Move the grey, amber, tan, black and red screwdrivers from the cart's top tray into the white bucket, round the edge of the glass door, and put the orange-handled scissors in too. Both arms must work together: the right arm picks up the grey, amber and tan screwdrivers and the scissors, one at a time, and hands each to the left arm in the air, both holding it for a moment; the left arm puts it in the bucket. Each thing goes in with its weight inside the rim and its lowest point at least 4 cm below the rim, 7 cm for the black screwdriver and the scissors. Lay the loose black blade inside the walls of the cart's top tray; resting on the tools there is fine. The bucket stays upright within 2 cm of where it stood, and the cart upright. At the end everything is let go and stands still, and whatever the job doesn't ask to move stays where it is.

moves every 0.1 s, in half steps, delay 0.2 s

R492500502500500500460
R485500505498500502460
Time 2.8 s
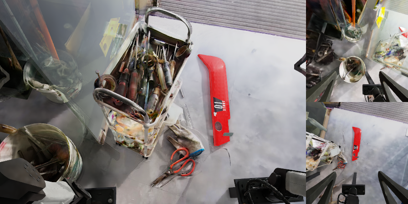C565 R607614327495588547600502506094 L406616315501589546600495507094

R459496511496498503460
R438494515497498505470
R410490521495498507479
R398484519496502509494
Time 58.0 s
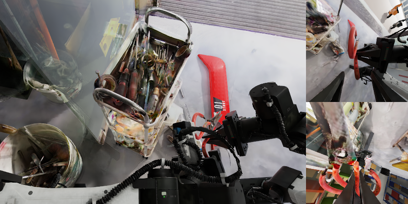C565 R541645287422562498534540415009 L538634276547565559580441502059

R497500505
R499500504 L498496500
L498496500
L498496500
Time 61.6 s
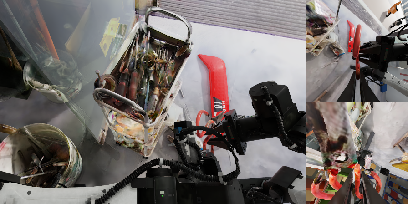C565 R540644288421561498535542416020 L538634277547565560581441500009

R518490500
R538478504504500499500 L493502495496500501492
R554466505506496501500 L489506486492500502492
R554496513520480496500 L476512464478502503492
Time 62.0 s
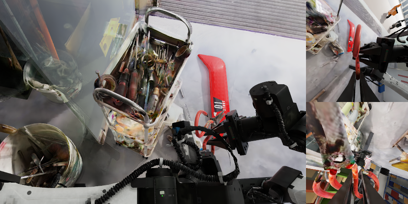C565 R542644288422563498534540415020 L538634277547565560580440502009

R548534514530462490500 L463518442467506501492
R538582515539446484500 L438522417449506502492
R533608522545438482500 L418530401438504505492
R536622523550432483500 L390542403429498513492
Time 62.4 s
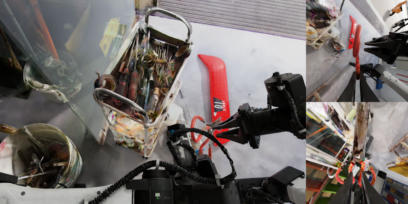C565 R550646293425566498544548424020 L534634271549570551578438510009

R540626524554430485500 L371554409427492521492
R544622536560428485513 L352558435430484529492
R549624541564428485513 L342556456435478532492
R554624544564428485508 L338552489448470533492
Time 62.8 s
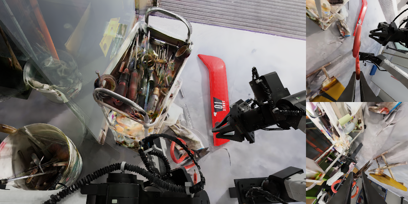C565 R555664297432573488568555451026 L519636259549583527577444531009

R560624543564428485500 L338552516458464533492
R564622542562426485500 L343550529469462535492
R568622541562426485500 L347548530477464536492
R571620538560424483500 L352540527483466534492
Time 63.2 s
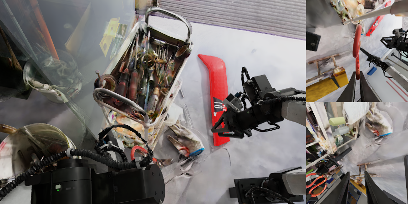C565 R563682303440579487580559490033 L496639263538590520569458559009

R573620536557424482500 L354536523487468533492
R574616533557422482500 L362526515490468531492
R576616533556422482500 L371518507492472530492
R580614530553422481500 L385506499494476528492
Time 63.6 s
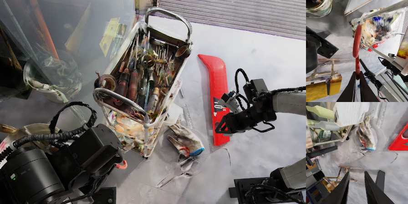C565 R572700309449585488580552531033 L473640273521593529549464580009

R582612530553424481500 L394496500495478526492
R582608532553422481500 L405484497496480521492
R581606534553422479500 L412474498500482518492
R579604537553422479500 L419472494497486515492
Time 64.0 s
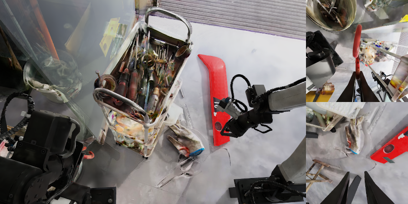C565 R583716313457590492565537566033 L453640276499594534527468591009

R578602543553422479500 L422474496494488511492
R579598547553424479500 L419482493491490504492
R579596545552426477500 L417490493490492500492
R569582535546432476500 L410506482488494492492
